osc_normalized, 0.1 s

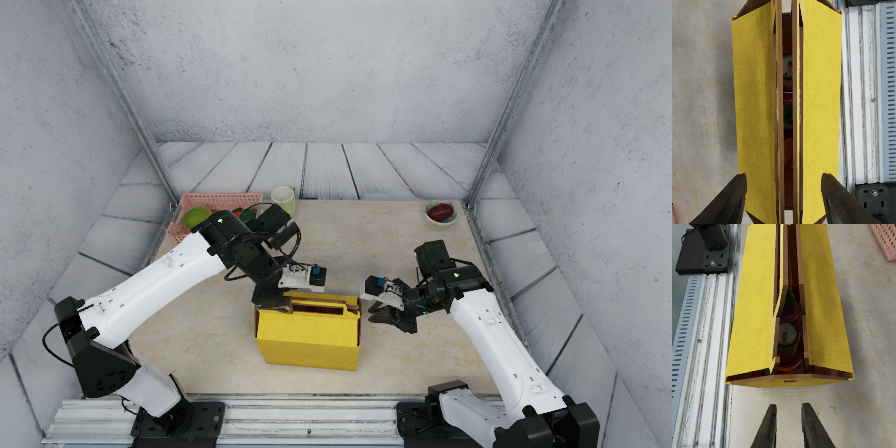R 171 -144 210, 5 74 -68, 100 -8 -1, 18. L 190 40 252, 0 -35 -94, -100 8 -3, 55. Camera -145 -56 875, 66 0 -75, 0 -100 1

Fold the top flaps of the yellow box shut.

[0.000, 0.000, 0.000, 0.000, 0.000, 0.000, 0.61, 0.001, 0.000, 0.003, 0.000, 0.000, 0.000, -0.21]
